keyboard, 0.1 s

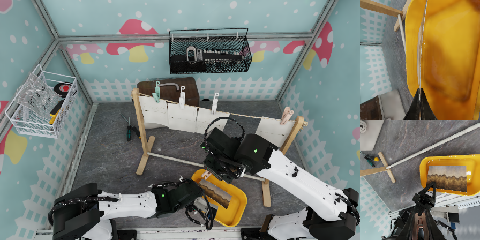R 106 653 289, -23 94 27, 77 34 -54, 18. L 87 824 272, 61 65 44, -36 73 -58, 2. Camera 930, 0 79 61, 100 0 0

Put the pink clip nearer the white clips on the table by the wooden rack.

R> a10 f16 w8 k4 e5 j1 x5 L> d3 f11 w1 x2
